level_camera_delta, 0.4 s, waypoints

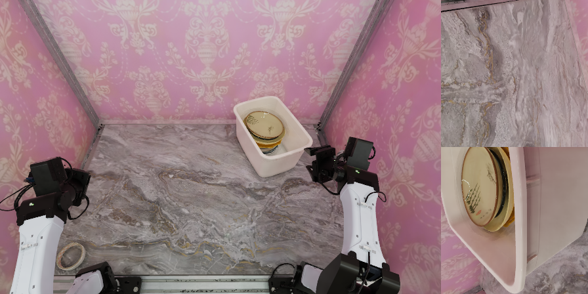R 300 638 460, -28 60 75, 20 80 -57, 61. L -440 654 385, -23 68 70, 29 -63 72, 29. Camera 883, 0 78 62, 100 0 0

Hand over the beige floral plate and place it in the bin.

R498495505503498500501 L500500500500500500501
